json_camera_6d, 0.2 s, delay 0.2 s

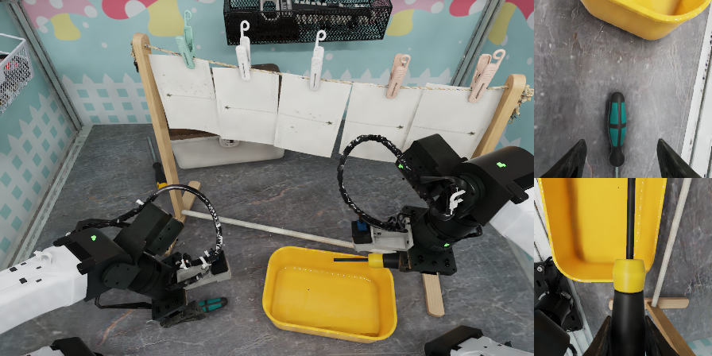R 233 138 580, -9 57 82, 10 -81 58, 30. L -130 226 642, 46 53 71, 25 69 -67, 66. Camera 698, 0 -67 -75
{"right": {"position": [0.233, 0.138, 0.580], "rotation": [-0.991, -0.135, -0.013, 0.103, -0.810, 0.578], "gripper": 0.030}, "left": {"position": [-0.130, 0.226, 0.642], "rotation": [0.850, -0.492, -0.188, 0.253, 0.694, -0.674], "gripper": 0.066}}

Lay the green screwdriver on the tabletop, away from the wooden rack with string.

{"right": {"position": [0.235, 0.137, 0.570], "rotation": [-0.992, -0.117, -0.047, 0.071, -0.830, 0.554], "gripper": 0.000}, "left": {"position": [-0.129, 0.222, 0.645], "rotation": [0.836, -0.509, -0.205, 0.272, 0.709, -0.651], "gripper": 0.067}}
